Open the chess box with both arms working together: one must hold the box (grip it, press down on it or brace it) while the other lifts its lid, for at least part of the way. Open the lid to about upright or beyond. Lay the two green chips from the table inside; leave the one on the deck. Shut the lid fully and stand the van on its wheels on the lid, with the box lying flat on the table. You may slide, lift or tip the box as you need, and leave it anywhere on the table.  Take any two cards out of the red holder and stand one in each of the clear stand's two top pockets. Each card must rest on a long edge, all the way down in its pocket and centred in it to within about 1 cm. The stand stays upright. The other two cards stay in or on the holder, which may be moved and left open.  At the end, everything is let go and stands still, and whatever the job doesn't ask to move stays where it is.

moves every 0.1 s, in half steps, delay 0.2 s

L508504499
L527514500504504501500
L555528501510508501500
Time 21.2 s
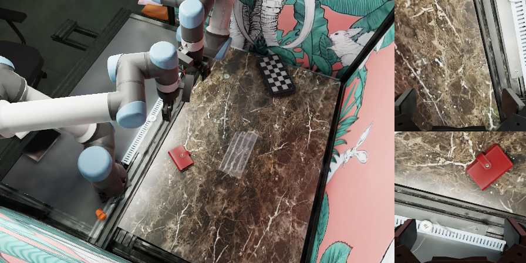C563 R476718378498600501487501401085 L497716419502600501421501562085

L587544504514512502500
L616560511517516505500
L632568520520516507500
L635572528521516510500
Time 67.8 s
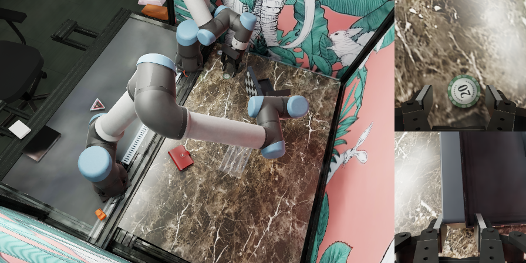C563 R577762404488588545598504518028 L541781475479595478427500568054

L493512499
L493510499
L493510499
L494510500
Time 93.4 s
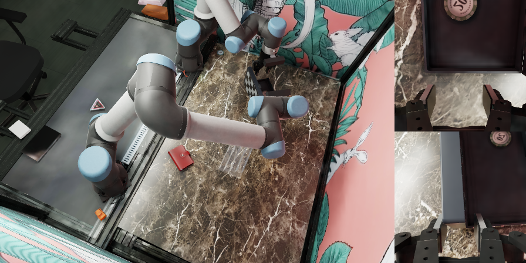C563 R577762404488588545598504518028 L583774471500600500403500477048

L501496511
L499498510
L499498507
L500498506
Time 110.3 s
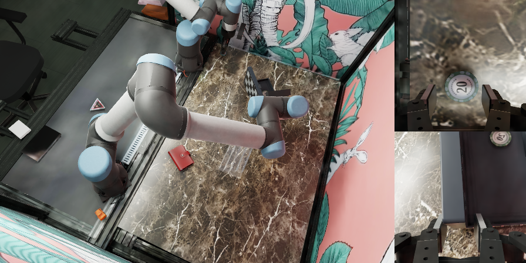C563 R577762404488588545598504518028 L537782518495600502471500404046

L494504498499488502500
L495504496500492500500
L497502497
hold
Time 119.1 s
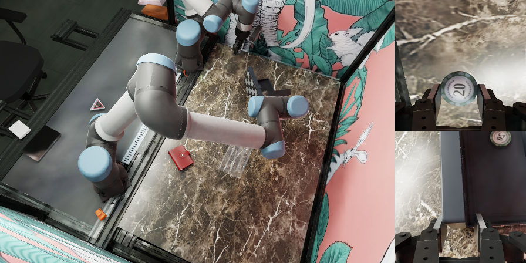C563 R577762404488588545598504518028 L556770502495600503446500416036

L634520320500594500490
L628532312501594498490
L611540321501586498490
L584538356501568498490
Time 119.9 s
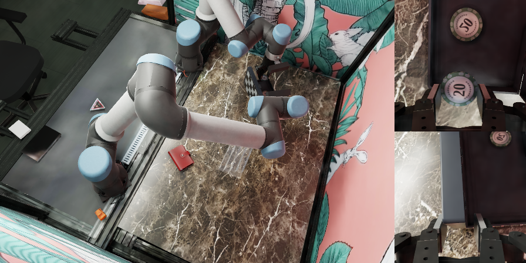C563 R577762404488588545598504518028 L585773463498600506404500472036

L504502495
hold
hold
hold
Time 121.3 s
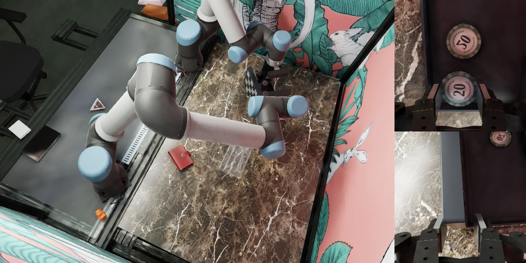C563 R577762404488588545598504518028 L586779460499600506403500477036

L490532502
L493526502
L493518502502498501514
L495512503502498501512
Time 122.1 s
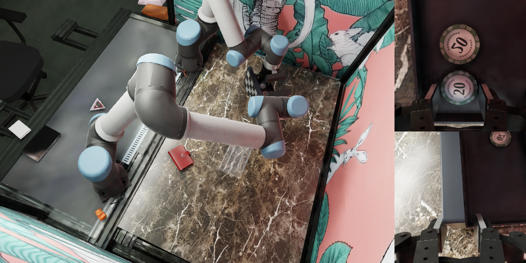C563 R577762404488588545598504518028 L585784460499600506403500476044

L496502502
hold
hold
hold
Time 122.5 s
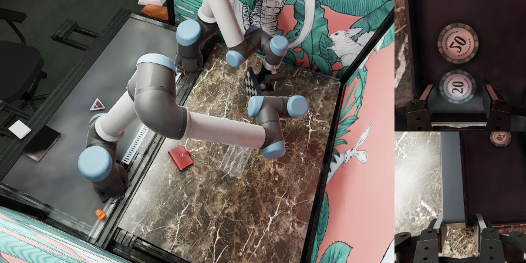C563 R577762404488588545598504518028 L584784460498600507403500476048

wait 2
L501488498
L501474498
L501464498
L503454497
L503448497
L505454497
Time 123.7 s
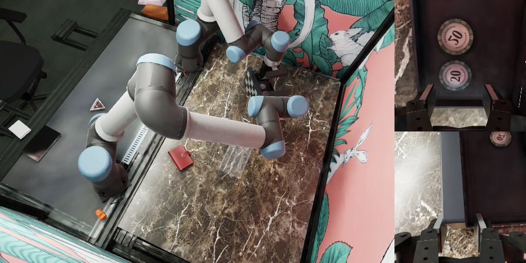C563 R577762404488588545598504518028 L584778461498600507403499476048

L505492497
L505494497
L505494497
L504496495
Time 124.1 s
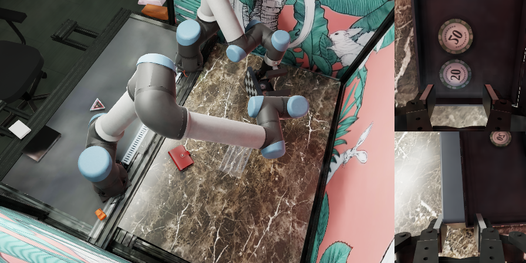C563 R577762404488588545598504518028 L584777461498600507403500476048

L503498497
hold
hold
hold
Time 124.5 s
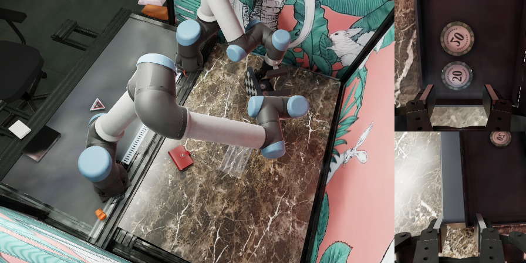C563 R577762404488588545598504518028 L584776460498600507403500476048

hold
L499502504484500497500
L498504506470500492500
L497508513454500489500
L496510520445500487500
L495510530447500488500
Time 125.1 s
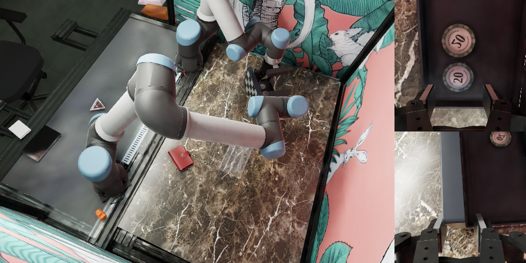C563 R577762404488588545598504518028 L585776460500600502403500476048

L494510537451500489500
L494508543458500490500
L494508543465500491500
L495510546467500492500
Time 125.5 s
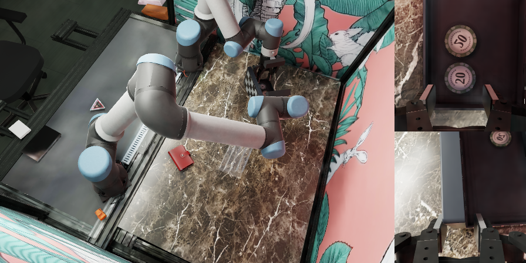C563 R577762404488588545598504518028 L585777463505598480403500476048

L495512546470500492500
L495514549470500495500
L495514546473500495500
L494522534477500496500
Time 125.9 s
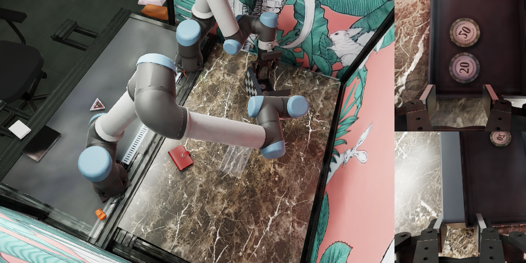C563 R577762404488588545598504518028 L585778468509593466403501476048

L495530524483500498500
R510504504500506503500 L495538512489500498500
R522510506500512506500 L495542503494500500500
R523510507500512506500 L494536500
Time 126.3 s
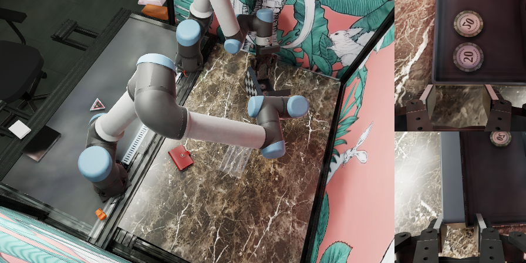C563 R577762404488588545598504518028 L585779472512589456403501476048

R529514509498516509520 L494528500
R532518512498520511520 L494520500
R526516512498518511520 L494514500
R527522515498512511540 L493510502
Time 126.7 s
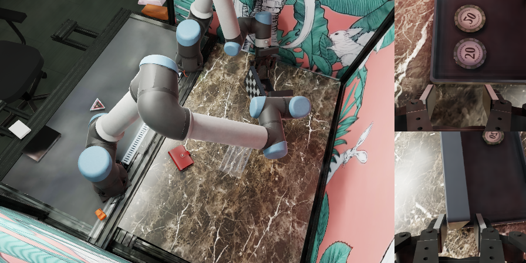C563 R580762404489588546599506513028 L585783472512588455403501476048

R525526517499506510529 L493508502
R522530517499502510520 L493506502
R522536517499500510537 L494504500
R521538518499500510525
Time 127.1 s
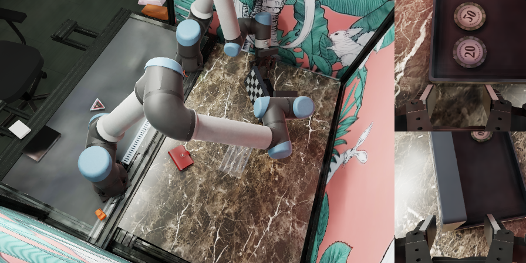C563 R583765405488588546599510507054 L585784472512588455403501476048

R521542518498502511517
R518540519498502511517
R521540516499504513506
R524540515500506516500
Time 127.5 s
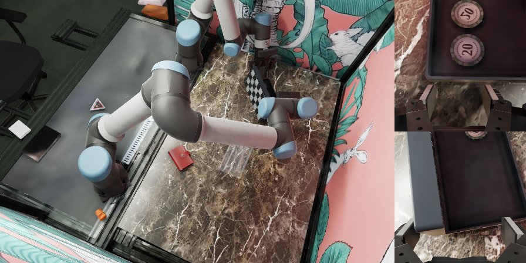C563 R586769407484588545599514507082 L584785472511589455403500476048

R525540514498508517500
R525536514498508517500
R525538511498510517500
R523540510500510518500
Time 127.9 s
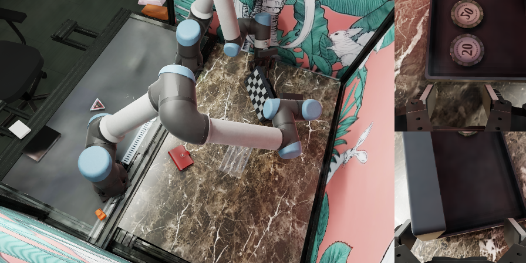C563 R589773408480587545598520504085 L584785472511589455403500476048

R517534507500508516500
R513532506501508514500
R510530506499506513500
R508522499501506508500 L503486503503500500487
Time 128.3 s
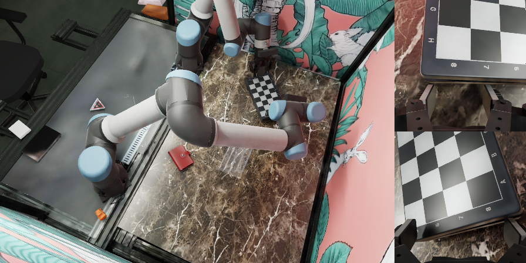C563 R592777409476586546596527500085 L584785472511589455403500476048

R507516492500504506500 L506476505507500501487
R506512487 L509466508510500501487
R507508480 L511458509511500502490
R506506481 L509462508511500502500
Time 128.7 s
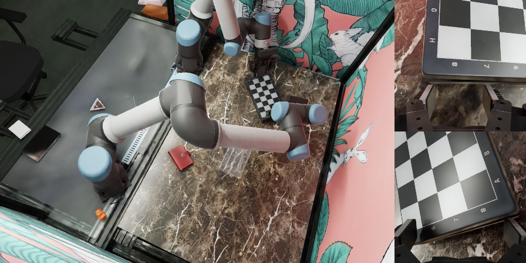C563 R593779409474585546595530498085 L584784472511589456403500476043

R504494477500500500500 L510464506510500504486
R503484476500498497500 L509468505510500504486
R501474472500496494500 L509470505509500502486
R499466470499496492500 L510470504509500502490
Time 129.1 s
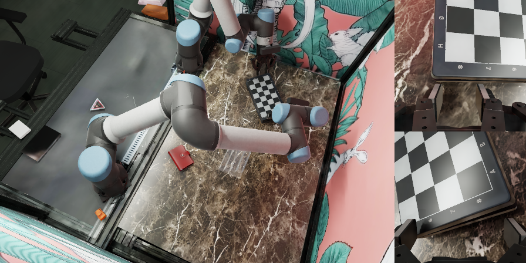C563 R593780407474585547595531498085 L585779473510591460403500476035

R498460469499494492500 L510470504510500501500
R498458469499494492500 L509470502510500501500
R498456469501494490500 L509470502510500501500
R498464475501496493500 L506478502507500501500
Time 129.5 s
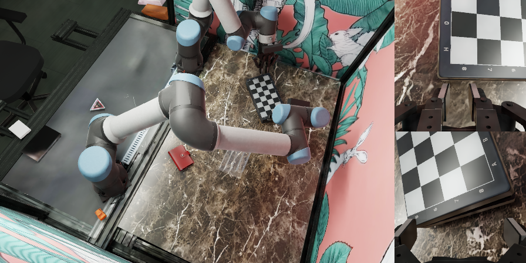C563 R593777404475585546596528500085 L586776474509593463403500476021

R494464479500496494500 L510482495509500502493
R492462485 L511486488509500502493
R486458488 L513488482509500502493
R485454490 L514488478509500502490
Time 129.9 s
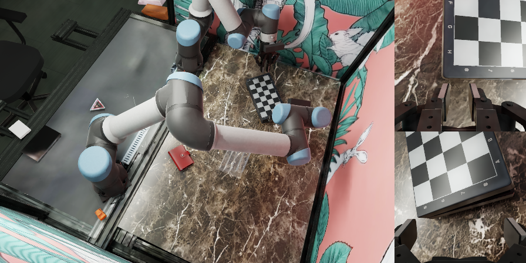C563 R593772401477586546597525502085 L587773474508594467403500476021

R482450490501498498500 L515488476509500502500
R482450490 L515488473511500502500
R485460492 L513490479509500502500
R478470492501496498500 L511490481507500501500
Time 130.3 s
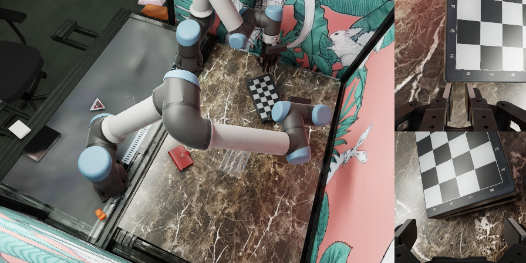C563 R591768400477586545597525502085 L588772471507595470403500476013

R470478489 L511492481507500501500
R464482487501494498500 L511492481507500501500
R458486484501494498500 L513492479507500501500
R455486485501492498500 L513494479507500501500
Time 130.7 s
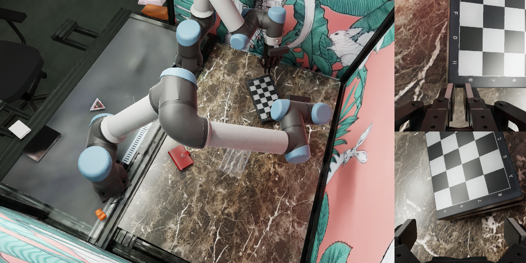C563 R589764400477586546597524504085 L590771469506596474403500476011

R454486483501492498500 L513494479509500502500
R454488483501492498500 L511496478509500502500
R459488486501494498500 L511498481507500501500
R458490484501494498496 L508502485
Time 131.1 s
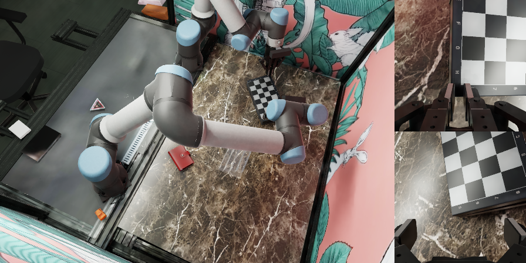C563 R583763398475586545597524507085 L591769466506597477403500476011

R458490484501494498500 L506504490
R456490483501494498500 L505508494
R455490482500494497490 L504510495
R455490482500494497500 L503510497
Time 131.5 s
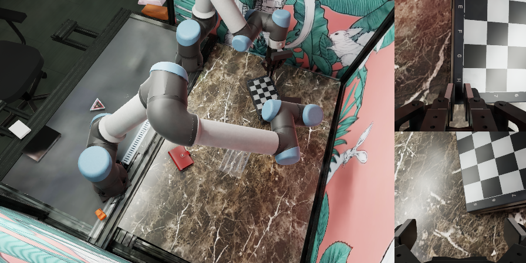C563 R578762396474585545597524510083 L592769465506598479403500476011

R452490482500494497500 L503510497502500501500
R452490482501494498500 L503510497
R456492483501494498504 L503510497
R456492483501494498500 L504512498
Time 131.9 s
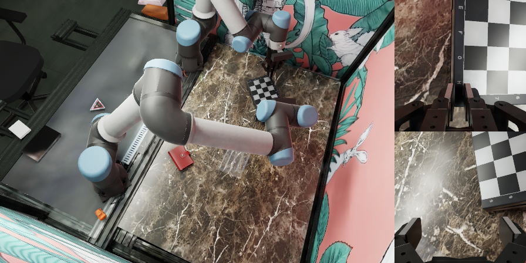C563 R573761395474586545597523512075 L592770464506598479403500476011

R456492483501494498500 L504512498
R456492483501494498500 L503512500
R455492482501494498500 L501514498
R453492480501494498500 L500514500
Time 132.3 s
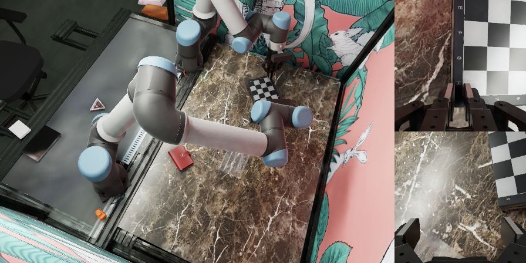C563 R567761393473585545596523515079 L592771464505598479403500476011

R453492480500494497500 L500514500
R453492480500494497500 L499516502
R458492482500494497500 L499516502
R458494482501494498500 L499516502
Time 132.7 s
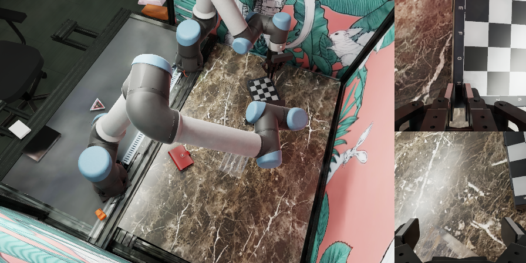C563 R562760391472585544596522517080 L593772464506598479403500476011

R459494480501494498500 L497516503
R457494479501494498500 L497516503
R456496477501494498500 L497518503
R454496476501494498500 L497518503
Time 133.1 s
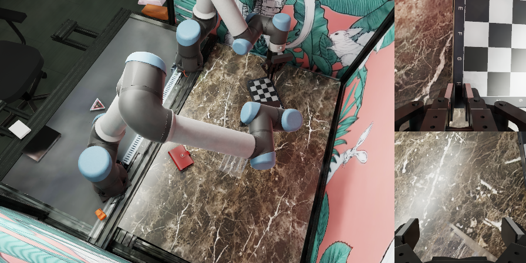C563 R557759389472585544596521520080 L593773463506598479403501476011

R454496476501494498500 L497518503
R453496478 L497518503
R459496480500496497500 L497516503
R457496479500496497494 L497506503502500501507
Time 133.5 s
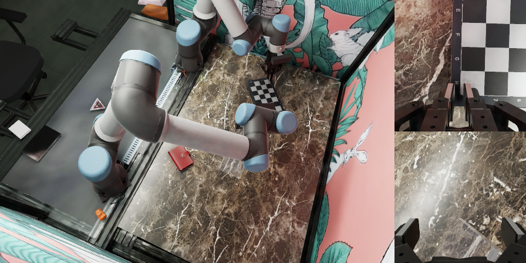C563 R552759387471585544595521522080 L593774463506598479403500476011

R459496477500496497494 L496496505502500501507
R457496476501494498494 L496488505502500501507
R457498476501494498490 L496480505502500501507
R456498475501494498500 L499476504
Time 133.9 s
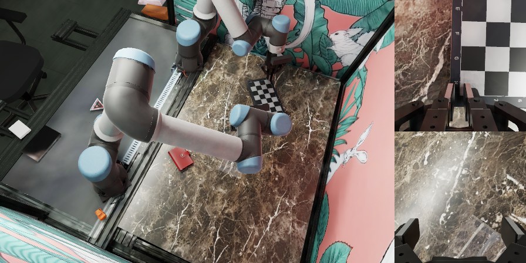C563 R547759384471585543595520524077 L592775464505598479403500476013

R456498475 L500472503
R456498475501494498500 L502472504
R460498476 L502474504
R462498477 L503476503500500500516
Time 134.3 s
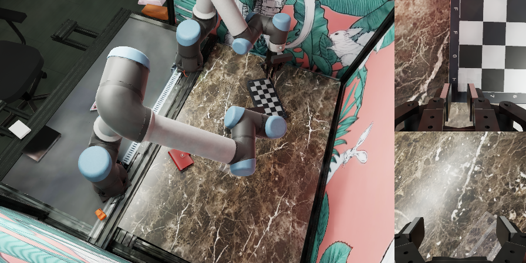C563 R541759382470585543594520526070 L592772464505598480403500476018

R466500478 L503478503500500500516
R467500479500496497500 L503482503500500500516
R470500482 L503484503500500500516
R473500482 L503484503500500500505
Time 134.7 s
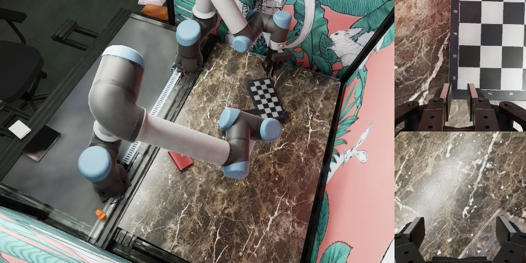C563 R537759379470585543594519528070 L592769464504598480403500477023

R475500483 L503486503
R478500486 L502488504
R481498486500498500500 L502488504
R482498487 L502490504
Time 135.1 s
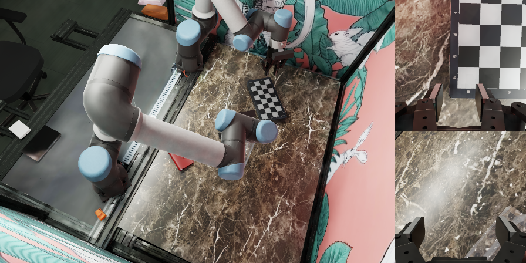C563 R534759377470585543594519529070 L592768464504598480403499477034

R484498488 L503490503
R485498490 L503492503
R487500491501498498500 L503492503
R487500491 L503492503
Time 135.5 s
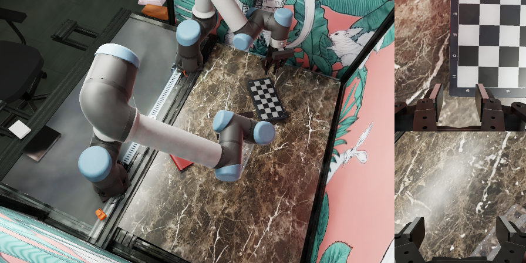C563 R532759376470585542594519530070 L592767464504598480403499477034

R488500492 L503492503
R488500492 L503494503
R490498494 L503494503
R492498493 L503494503
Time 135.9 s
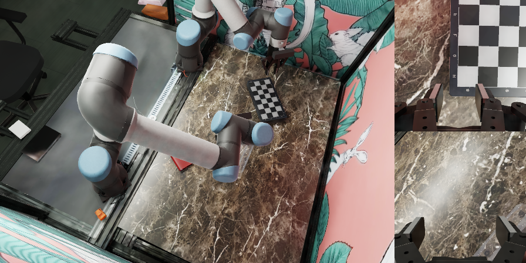C563 R530759375469585543593518531070 L592766464504598480403499477034

R492498493 L503494503
R492498493 L503494503
R492500493500498500500 L503496503
R492500493 L502496501
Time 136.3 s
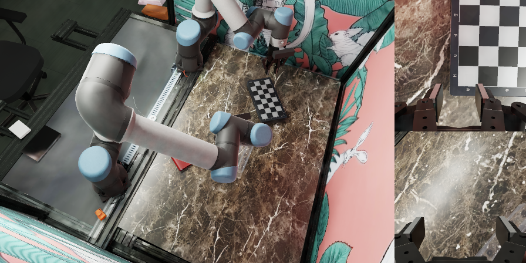C563 R529759374470585543593518531070 L592765464504598480403500477034

R492500493
R490500494 L500496500
R490498494
R491498495
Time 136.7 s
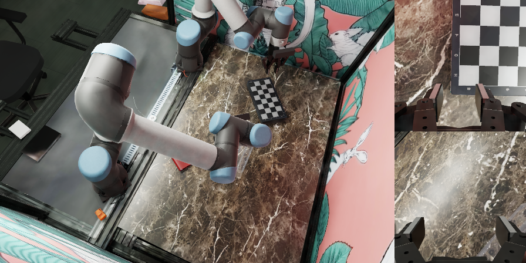C563 R528759374469585543593518531070 L592765465504598480403500477034

R494498495
R495498496
R497498497
hold
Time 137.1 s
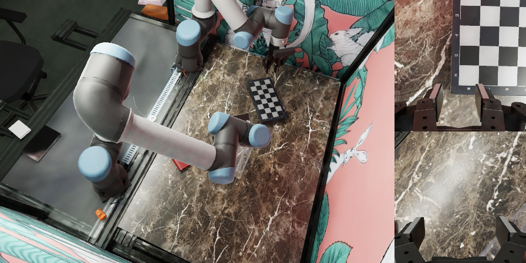C563 R528759373469585543593518532070 L592765465504598480403500477034

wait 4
R500502494
R498502475500498497500
R492500445498496493500
R485500407496494489500
R474500368496492486500
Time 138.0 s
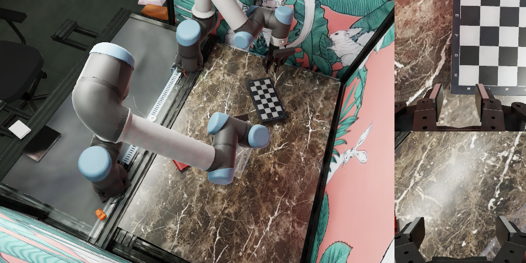C563 R527759372469585542593518532070 L592765465504598480403500477034

R458500333493490483500
R440502301492488482500
R417502279490486481500
R394504263487484481500
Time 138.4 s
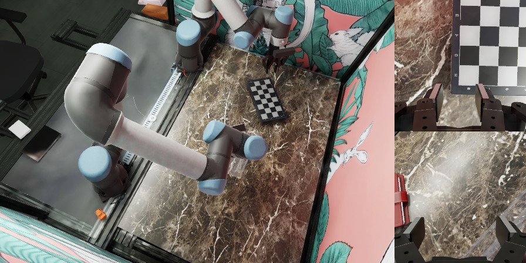C563 R524759358473587540593513534070 L592765465504598480403500477034

R411504316491488486500
R390506313489486488500
R366508313489484488500
R334510301488482489500
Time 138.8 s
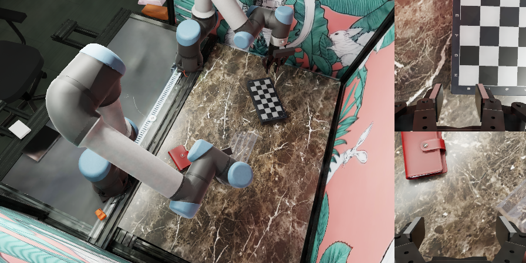C563 R514759332477591535592508539070 L592765465504598480403500477034

R361508343491484492500
R338510348488482495500
R316514358490482499500
R287518364492480501500
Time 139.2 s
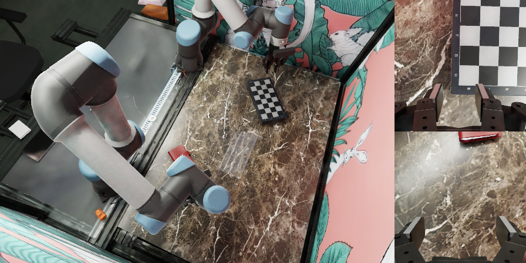C563 R497760310479593529589506545070 L592765465504598480403500477034

R325514397493484502500
R311518412495482503500
R301520430498482506500
R284522443499480510500
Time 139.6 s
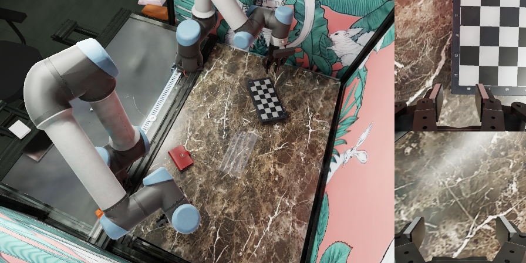C563 R475762294477594524585507551070 L592764465504598480403500477034

R271526461504480511500
R273526482505480512500
R283528504509480514500
R303528522512482513500
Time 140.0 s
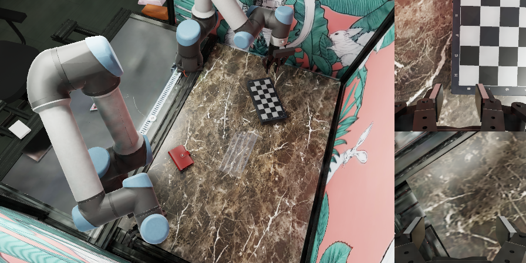C563 R450764286473594521581510558070 L592764465504598480403500477034

R324528534514484512500
R348526543514486512500
R373524545515490510500
R397520545513492509500
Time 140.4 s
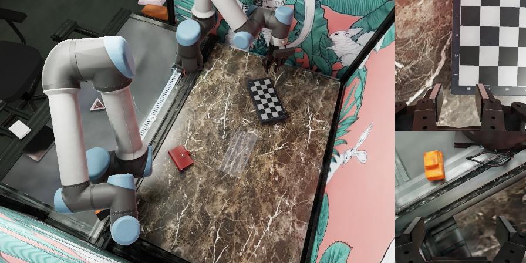C563 R425768287466591523575512565070 L592764465504598480403500477034

R420516539513494506500
R445512529509496505500
R464508519506496502500
R481504510
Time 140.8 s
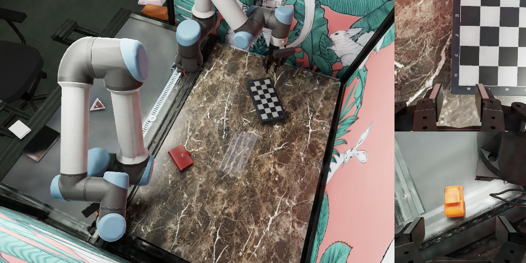C563 R412770292461588527572511568070 L592764465504598480403500477034

R490502505
R496502502
hold
hold
